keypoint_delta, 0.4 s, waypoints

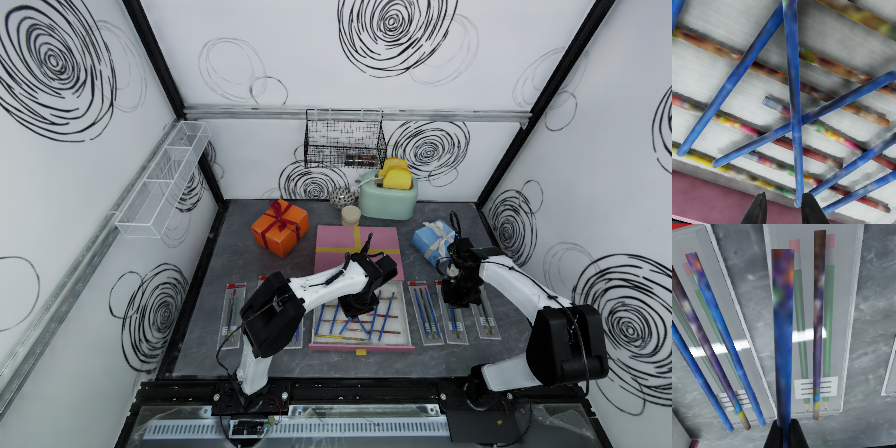R 374 799 350, 1 100 -5, 99 -2 -14, 6. L 77 801 325, -1 100 -1, 91 2 41, 20. Camera 884, 2 77 64, 100 -2 0

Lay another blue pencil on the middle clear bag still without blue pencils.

R512549501503500505492501510 L506538501504499509499500499
